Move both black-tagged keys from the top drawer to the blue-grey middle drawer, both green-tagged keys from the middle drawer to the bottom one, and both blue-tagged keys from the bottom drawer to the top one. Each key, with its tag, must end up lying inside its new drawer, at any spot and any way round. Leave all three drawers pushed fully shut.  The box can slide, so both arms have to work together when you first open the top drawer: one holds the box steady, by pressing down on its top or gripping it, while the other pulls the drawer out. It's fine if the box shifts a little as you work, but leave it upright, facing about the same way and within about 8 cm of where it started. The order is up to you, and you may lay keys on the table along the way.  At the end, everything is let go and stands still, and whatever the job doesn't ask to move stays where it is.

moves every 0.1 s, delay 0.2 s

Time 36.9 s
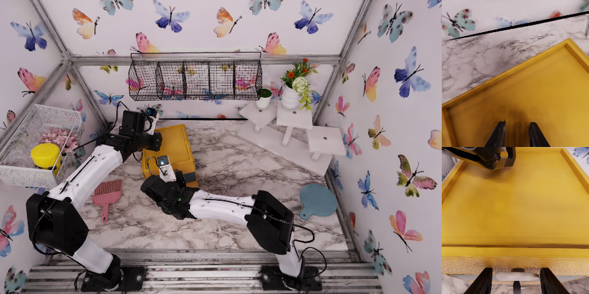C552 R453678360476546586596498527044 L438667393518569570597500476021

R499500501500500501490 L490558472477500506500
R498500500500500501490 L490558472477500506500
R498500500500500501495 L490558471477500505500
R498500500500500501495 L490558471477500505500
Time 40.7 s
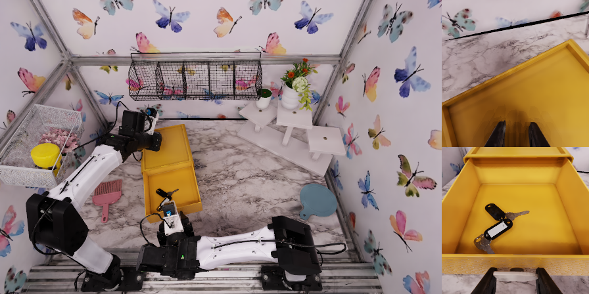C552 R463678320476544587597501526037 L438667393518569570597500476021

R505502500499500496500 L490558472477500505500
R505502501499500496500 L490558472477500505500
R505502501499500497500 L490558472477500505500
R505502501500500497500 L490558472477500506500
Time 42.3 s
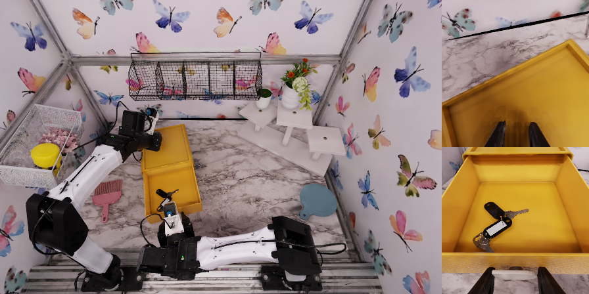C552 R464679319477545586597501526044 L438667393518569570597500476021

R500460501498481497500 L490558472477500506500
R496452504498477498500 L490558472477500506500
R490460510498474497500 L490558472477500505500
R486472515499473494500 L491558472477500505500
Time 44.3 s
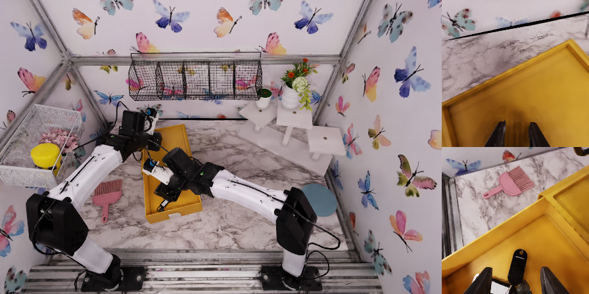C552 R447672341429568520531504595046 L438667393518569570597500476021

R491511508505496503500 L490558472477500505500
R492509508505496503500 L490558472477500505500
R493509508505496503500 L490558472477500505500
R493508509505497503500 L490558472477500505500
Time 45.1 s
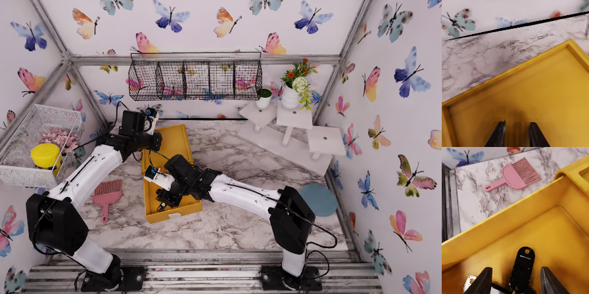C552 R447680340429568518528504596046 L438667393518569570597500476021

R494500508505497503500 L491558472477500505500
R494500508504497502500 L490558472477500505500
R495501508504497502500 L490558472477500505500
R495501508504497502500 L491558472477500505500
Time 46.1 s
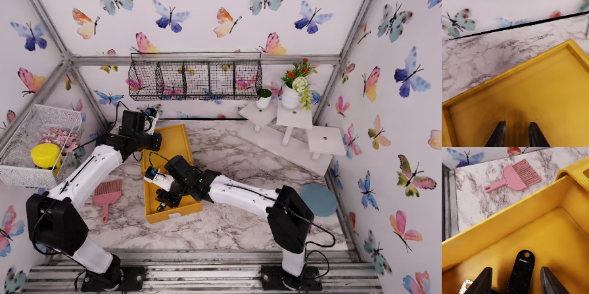C552 R446681341428567518527504596046 L438667393518569570597500476021

R497500506503499501500 L491558472477500505500
R497500506503499501500 L491558472477500505500
R497500506503499501500 L490558472477500505500
R497500506503499501500 L490558472477500505500
R497500506503499501500 L490558472477500505500
R497500506503499501500 L490558472477500505500
R498499506 L490558472477500505500
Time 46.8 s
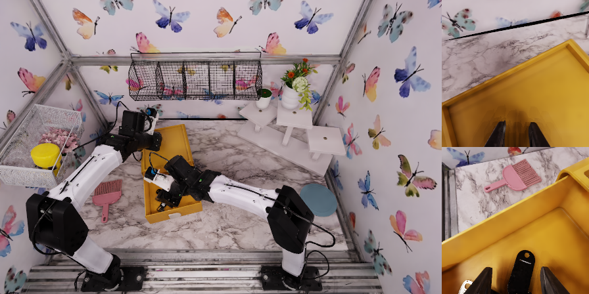C552 R446681341428567518527503596046 L438667393518569570597500476021

R498498505 L490558472477500506500
R499497503 L490558472477500506500
R498497502 L490558472477500505500
R498497501 L491558472477500505500
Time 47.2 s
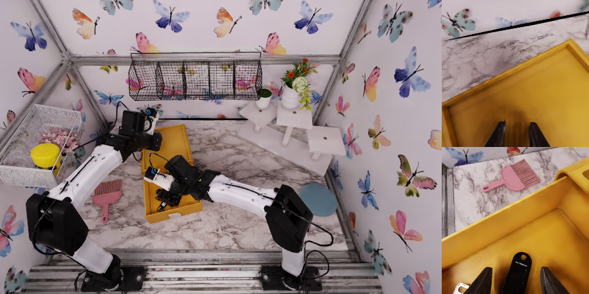C552 R446682342428567518526501597046 L438667393518569570597500476021

R499497501 L491558472477500505500
R499497501 L490558472477500505500
R500501500 L490558472477500505500
R502503500 L491558472477500505500
R503506499 L490558472477500505500
R504507498 L490558472477500505500
R503503499 L490558472477500505500
R503503499 L490558472477500506500
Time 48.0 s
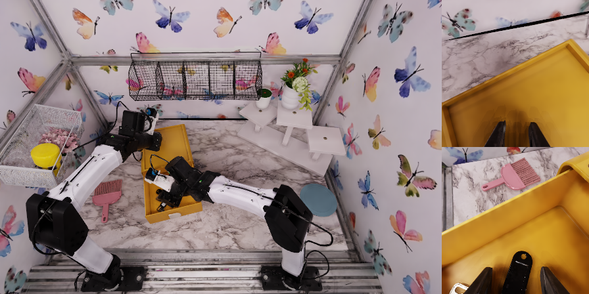C552 R446684342428567519526501597046 L438667393518569570597500476021

R504505498 L490558472477500506500
R504505498 L490558472477500505500
R505505497 L491558472477500505500
R506505497 L491558472477500505500
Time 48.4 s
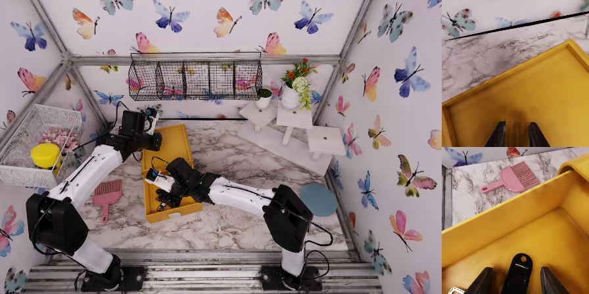C552 R445684342426564519526500597046 L438667393518569570597500476021

R506505497 L490558472477500505500
R506505497 L490558472477500505500
R506505497 L490558472477500505500
R506505497 L490558472477500505500
R506505497 L490558472477500505500
R506505497 L490558472477500505500
R506505497 L490558472477500506500
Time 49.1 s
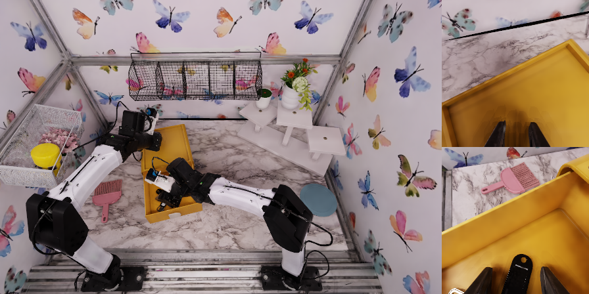C552 R445684342426564519525500597046 L438667393518569570597500476021

R506505498 L490558472477500506500
R505505498 L490558472477500506500
R504505499 L491558472477500505500
R504505499 L491558472477500505500
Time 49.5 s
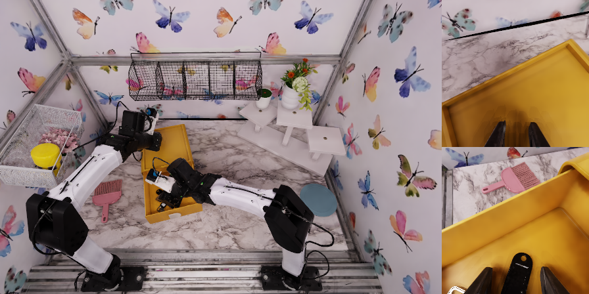C552 R446684342425564519525500597046 L438667393518569570597500476021

R504505499 L491558472477500505500
R504505499 L491558472477500505500
R504505499 L491558472477500505500
R504505499 L491558472477500505500
R503505499 L491558472477500505500
R503505499 L491558472477500505500
R502504500 L491558472477500505500
R502504500 L491558472477500505500
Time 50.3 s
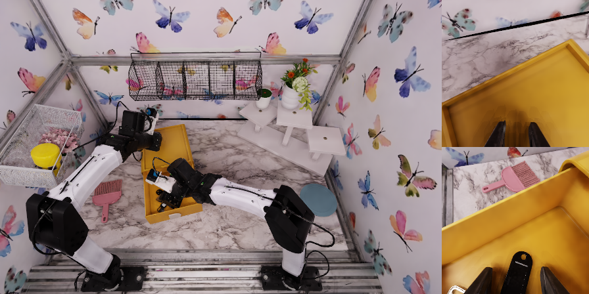C552 R446684342426564519525501597046 L438667393518569570597500476021

R502504499 L491558472477500505500
R502504500 L491558472477500505500
R502504500 L491558472477500505500
R502504500499500499495 L491558472477500505500
R502504500499500499495 L491558472477500505500
R502504500499500499495 L491558472477500505500
R501504500499500499495 L491558472477500505500
R501504500499500499495 L490558472477500505500
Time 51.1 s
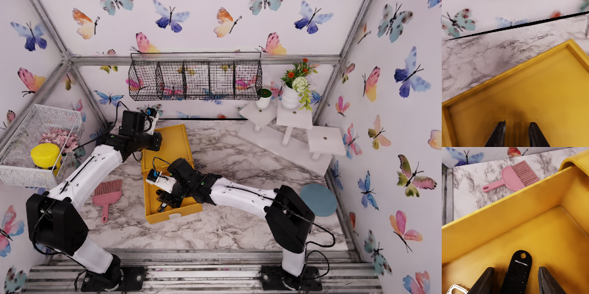C552 R446684341426565519525501597042 L438667393518569570597500476021

R501504500499500499495 L491558472477500505500
R501504500499500499495 L490558472477500505500
R500504500499500499495 L490558472477500505500
R500504500499500499495 L490558472477500505500
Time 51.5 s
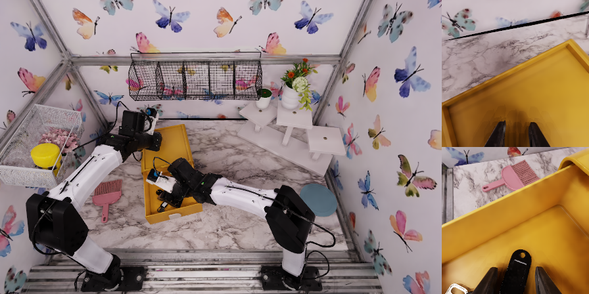C552 R446684341426565519525501597035 L438667393518569570597500476021

R500504500499500499495 L490558472477500505500
R500504500499500499495 L490558472477500506500
R500504500499500499495 L490558472477500506500
R500504500499500499495 L490558472477500505500
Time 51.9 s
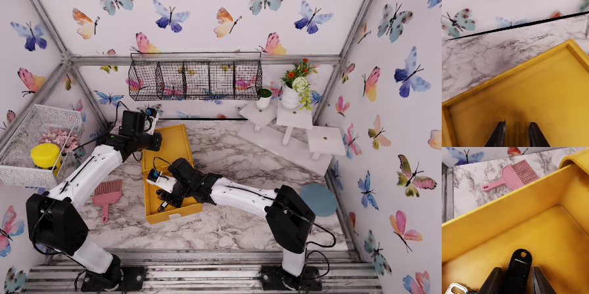C552 R447684341426565519525501597028 L438667393518569570597500476021

R499504500500500499495 L491558472477500505500
R499504500500500499495 L491558472477500505500
R499504500500500499495 L490558472477500505500
R496502506500500499508 L490558472477500505500
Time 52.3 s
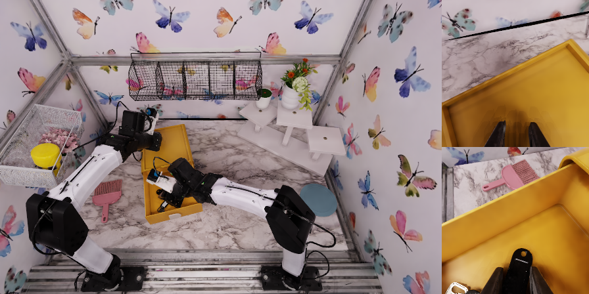C552 R447684341426565519525501597025 L438667393518569570597500476021

R493500511 L491558472477500505500
R490499516 L490558472477500505500
R488499519 L490558472477500505500
R490497513 L490558472477500505500
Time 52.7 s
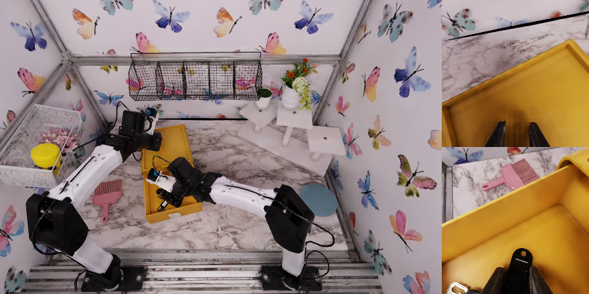C552 R446684343427566519525501597025 L438667393518569570597500476021

R492495506 L490558472477500506500
R505483498 L490558472477500506500
R516471495 L490558472477500505500
R531456491 L491558472477500505500
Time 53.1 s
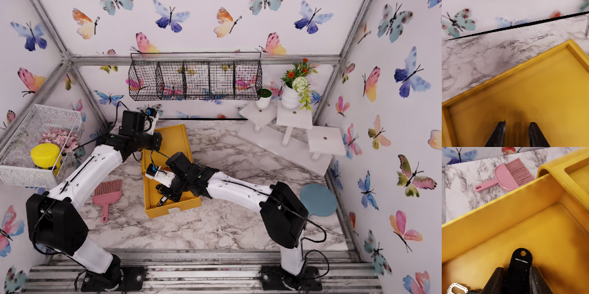C552 R445684346428567519526500596025 L438667393518569570597500476021

R541442489501499504500 L491558472477500505500
R545432490503500507500 L490558472477500505500
R548430493504502509500 L490558472477500505500
R545447498504505508500 L490558471477500506500
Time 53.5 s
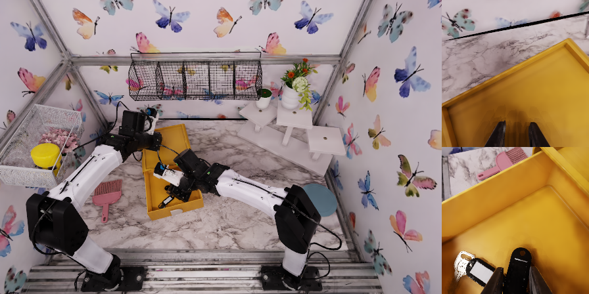C552 R455681344432572517527503596024 L438667393518569570597500475021

R541465500504506507500 L490558471477500506500
R537477503504507506500 L490558472477500505500
R535480506504508506500 L490558472477500505500
R534475510506509508500 L490558471477500506500
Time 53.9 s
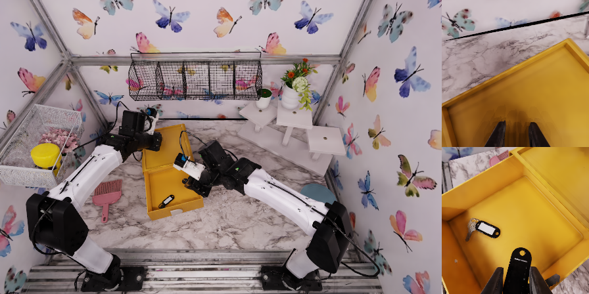C552 R475668343433571523535503594024 L438667393518569570597500475021

R535474511507509508500 L490558472477500506500
R536479512507510508500 L490558472477500505500
R534482512508511508500 L490558471477500506500
R532485512508511508500 L490558472477500506500
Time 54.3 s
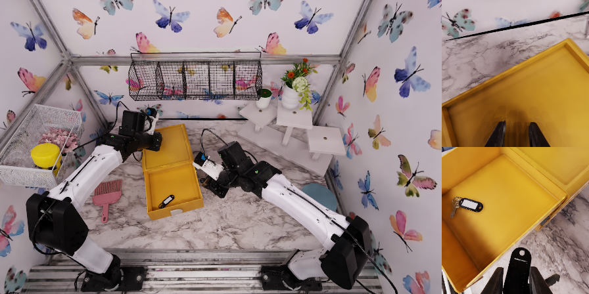C552 R489668344437572529546504589024 L438667393518569570597500475021

R520496511508510508500 L490558472477500506500
R510505512509509508500 L490558471477500505500
R501512513510509508500 L490558471477500505500
R495512517512509509500 L490558472477500506500
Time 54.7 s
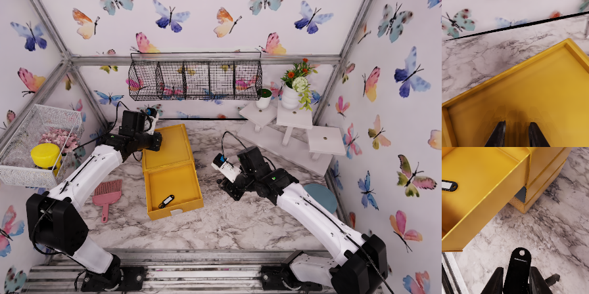C552 R502672345442573535555504583024 L438667393518569570597500475021

R490508520514510510500 L490558472477500506500
R486505521515510511500 L490558472477500506500
R483504522516509512500 L490558472477500505500
R482505523516509512500 L490558472477500505500
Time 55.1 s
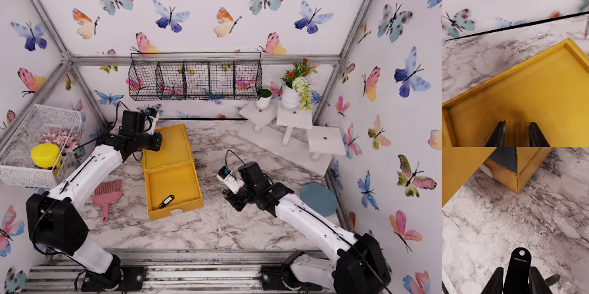C552 R507691343449577538563504577024 L438667393518569570597500475021

R482507523515509512500 L490558471477500505500
R482509523514509511500 L490558472477500506500
R481508524515509512500 L490558472477500506500
R480506524515508512500 L490558472477500506500
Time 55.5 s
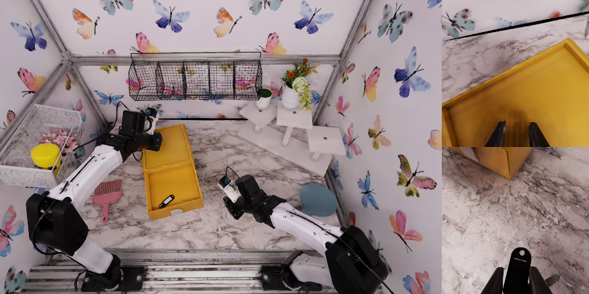C552 R508705342453577543569502572024 L438667393518569570597500475021

R479492524515506513500 L490558472477500505500
R478487525515505513500 L490558471477500505500
R478485525515504514500 L490558472477500505500
R479490522514503513500 L490558472477500506500
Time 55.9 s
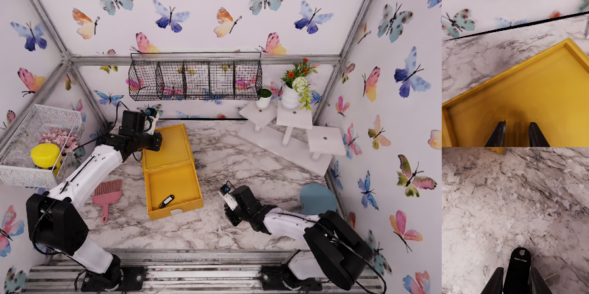C552 R508717342456577546573501568024 L438667393518569570597500475021

R481491519512502511500 L490558472477500506500
R479485520513502512500 L490558472477500506500
R478479520513501512500 L490558472477500505500
R481482516511501511500 L490558472477500505500
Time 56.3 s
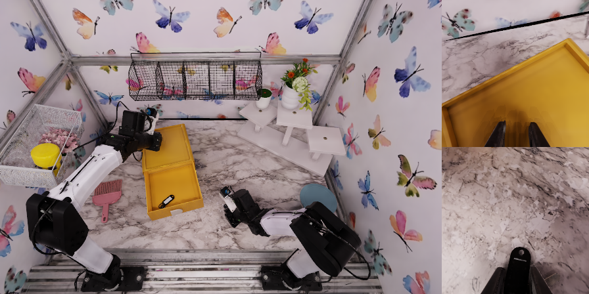C552 R508723344457575549575500566024 L438667393518569570597500475021

R483484514509501509500 L490558471477500506500
R484486513509500509500 L490558471477500506500
R485489512508500508500 L490558472477500505500
R486492510507500507500 L490558472477500506500
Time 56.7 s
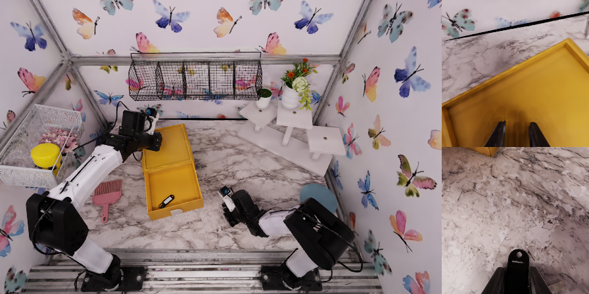C552 R506723346455572552576500565024 L438667393518569570597500475021

R488493509506500506500 L490558472477500506500
R490493507505500505500 L490558472477500505500
R491493505504500504500 L490558472477500505500
R492494504504500504500 L490558471477500506500
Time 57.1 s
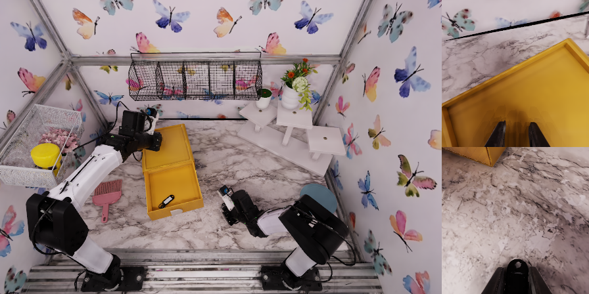C552 R505723347453569555576500565024 L438667393518569570597500475021

R492494504503500504500 L490558471477500506500
R492494503503500504500 L490558471477500505500
R492494503503500503500 L490558472477500505500
R492494503503500503500 L490558472477500505500
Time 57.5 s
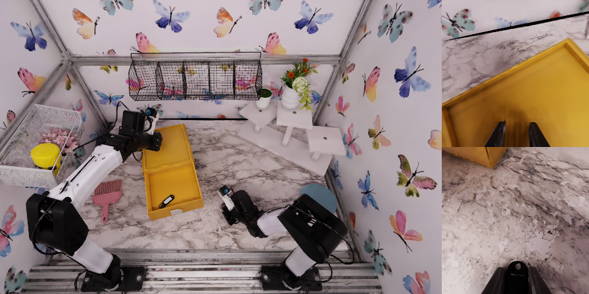C552 R505723348452568555576500565024 L438667393518569570597500475021

R492494503503500503500 L490558472477500506500
R492494503503500503500 L490558472477500506500
R492494503503500503500 L490558472477500506500
R493494503503499503500 L490558472477500505500
R494494503502499503500 L490558472477500505500
R493494503502499503500 L490558471477500506500
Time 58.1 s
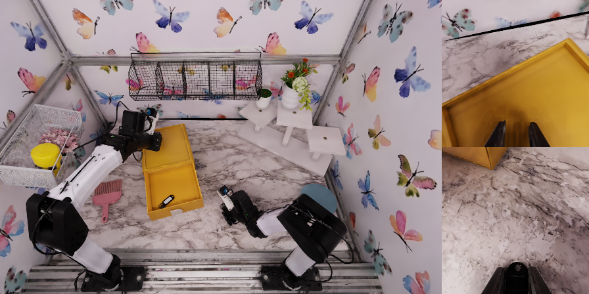C552 R504723348453568556576500565024 L438667393518569570597500475021

R494493503502499503522 L490558472477500506500
R494492503502499503522 L490558471477500506500
R494475503502498503512 L490558472477500505500
R493458502502497503500 L490558471477500505500
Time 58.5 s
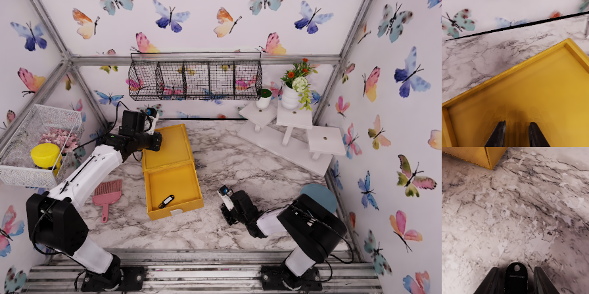C552 R504723348453568556576500564039 L438667393518569570597500475021

R492436503502490503500 L490558472477500506500
R488417508503484505500 L490558472477500506500
R488416507502477504500 L490558472477500505500
R492426499500472501500 L490558472477500505500
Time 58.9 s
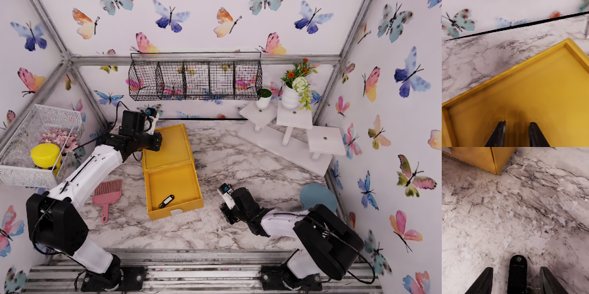C552 R505717346453570554575500566045 L438667393518569570597500475021

R493435491498469498500 L490558471477500506500
R493436487498467498500 L490558472477500506500
R492431488499466500500 L490558472477500505500
R492430488500465501500 L490558471477500505500
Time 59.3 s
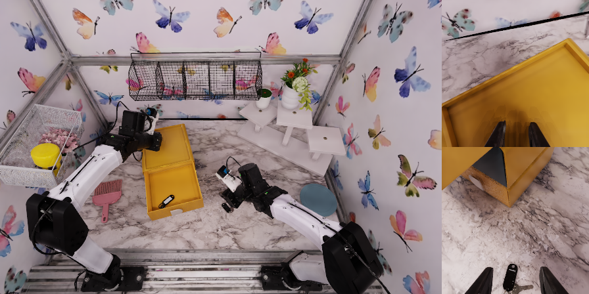C552 R504692350442570542559501581045 L438667393518569570597500475021

R488439486500465500500 L490558471477500505500
R485445483500465500500 L490558472477500506500
R476457480502466501500 L490558472477500506500
R468466479503467502500 L490558472477500506500
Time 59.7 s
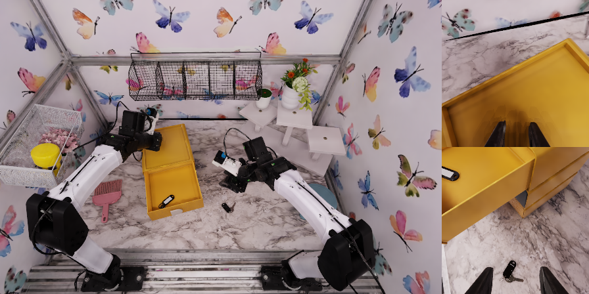C552 R502672351435572523533500594045 L438667393518569570597500475021

R460477478505469503500 L490558471477500505500
R453482478506469505500 L490558471477500505500
R462483484507477506500 L490558471477500505500
R461482488508478508500 L490558472477500506500
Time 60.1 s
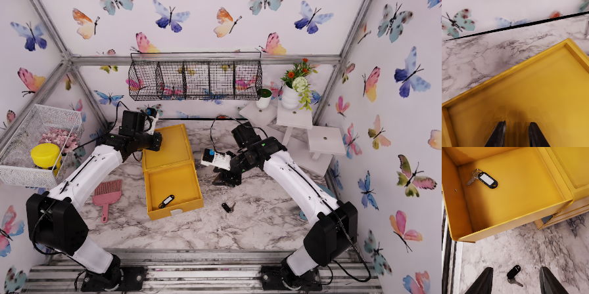C552 R493666347434575502504501600045 L438667393518569570597500475021

R458480490509478508500 L490558472477500506500
R461479493508480509500 L490558472477500505500
R458481491508479509500 L490558472477500505500
R457482489507478509500 L490558471477500506500
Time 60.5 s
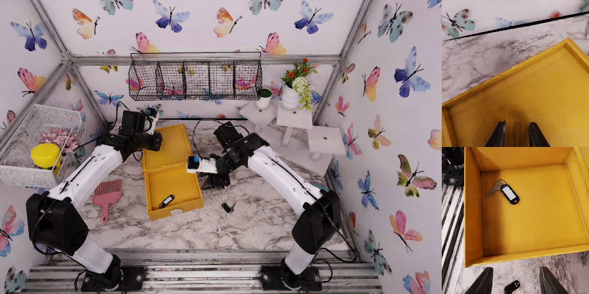C552 R482667343435575490483498598045 L438667393518569570597500475021

R461481490507480509500 L490558471477500506500
R458482488506479510500 L490558472477500505500
R458483487506478510500 L490558472477500505500
R463482489505481510500 L490558471477500505500
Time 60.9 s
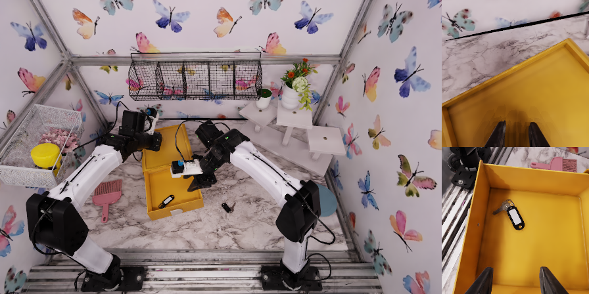C552 R471666341437575481465493593045 L438667393518569570597500475021

R462491487503480508500 L490558472477500506500
R463498485501479505500 L490558472477500506500
R465499487501481505500 L490558471477500505500
R476509486498485501500 L490558472477500505500
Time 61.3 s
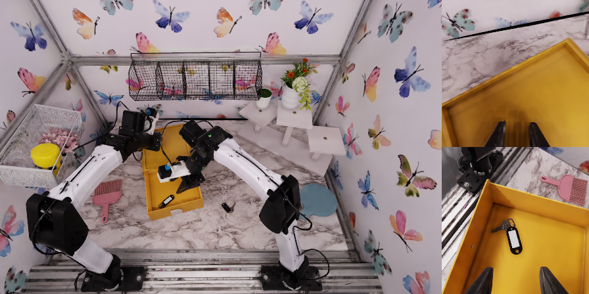C552 R460667339439575473449489585045 L438667393518569570597500475021

R489512487495490499500 L490558472477500505500
R493509491495494499500 L490558472477500506500
R493507493496495500500 L490558471477500506500
R492504494497496501500 L490558472477500505500
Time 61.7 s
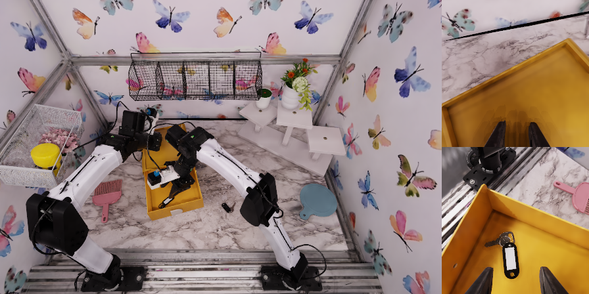C552 R454674337447577464438494578045 L438667393518569570597500475021

R492498494499497503500 L490558472477500505500
R492496495499497503500 L490558471477500505500
R492496496500497503500 L490558471477500506500
R492499497499498502500 L490558472477500506500
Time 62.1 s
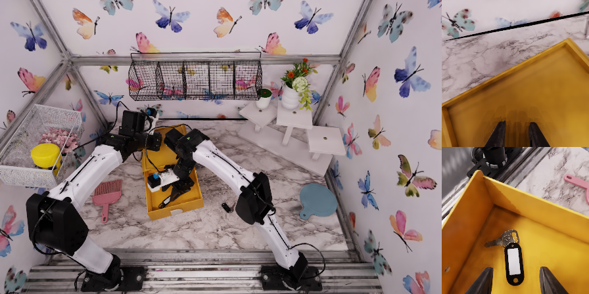C552 R454678336451578460436500577045 L438667393518569570597500475021

R492501497499498502500 L490558472477500506500
R492501497 L490558472477500505500
R492500497500498502500 L490558472477500505500
R492498498501498503500 L490558472477500505500
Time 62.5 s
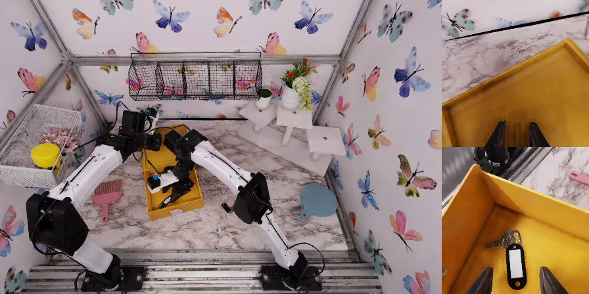C552 R454681336453578458436503577045 L438667393518569570597500475021

R492497498501498503500 L490558472477500506500
R492495499501498504500 L490558472477500506500
R492493498501498504500 L490558472477500506500
R492492499502498505500 L490558471477500505500
